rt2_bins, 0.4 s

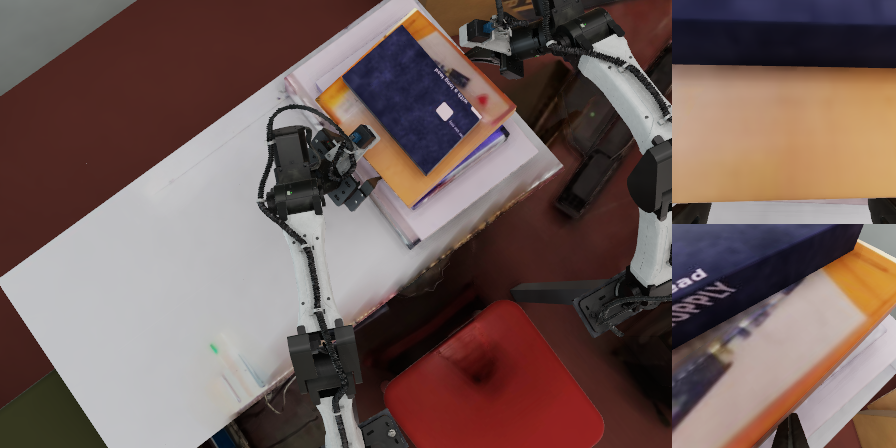R 527 -231 142, 37 65 -66, 88 -48 2, 0. L 465 30 113, 5 -74 -67, -98 -16 10, 94. Camera 275 182 1283, 9 -5 -99, -49 -87 0

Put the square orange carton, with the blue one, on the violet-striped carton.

0 132 118 109 123 127 124 255 128 130 107 128 129 129 1
